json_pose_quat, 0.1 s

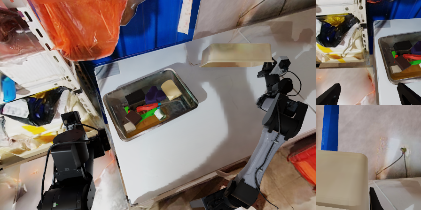R 463 -668 175, 90 -26 35, -30 -95 8, 6. L 333 185 273, 81 0 -59, -2 -100 -4, 89. Camera 68 47 796, 47 -18 -86, -36 -93 0
{"right": {"position": [0.463, -0.668, 0.175], "rotation": [0.149, 0.569, -0.055, 0.807], "gripper": 0.006}, "left": {"position": [0.333, 0.185, 0.273], "rotation": [0.011, -0.890, 0.020, -0.455], "gripper": 0.089}}

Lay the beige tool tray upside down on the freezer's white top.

{"right": {"position": [0.466, -0.668, 0.139], "rotation": [0.126, 0.573, -0.071, 0.807], "gripper": 0.001}, "left": {"position": [0.332, 0.186, 0.268], "rotation": [0.011, -0.895, 0.010, -0.446], "gripper": 0.090}}
